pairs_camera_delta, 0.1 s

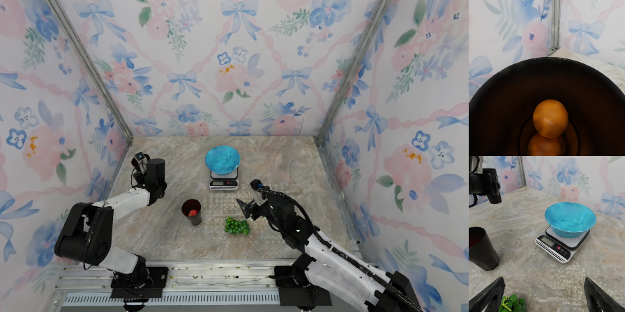R 48 148 767, -61 -34 72, 77 -50 41, 83. L -398 59 903, -60 -31 74, 77 -48 42, 69. Camera 885, 0 -63 -78

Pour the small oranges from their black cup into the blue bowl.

R: position x=+0 y=-1 z=+0 rotation rx=+0.4 ry=-0.2 rz=+0.0 grip=+1 | L: position x=+71 y=-23 z=-13 rotation rx=-2.2 ry=+7.4 rz=+3.7 grip=-41
